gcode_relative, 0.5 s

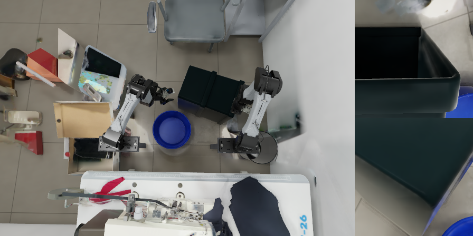R -354 -54 410, -22 80 -56, 96 27 2, 60. L -250 382 467, 4 7 -100, 94 -33 2, 0. Camera 18 -6 1705, -16 0 -99, -2 100 0

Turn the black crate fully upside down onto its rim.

T1 G91 G1 X1.6 Y14.1 Z-13.1 A-0.4 B0.2 C0.0 S55.5
T2 G91 G1 X1.1 Y-15.5 Z-14.3
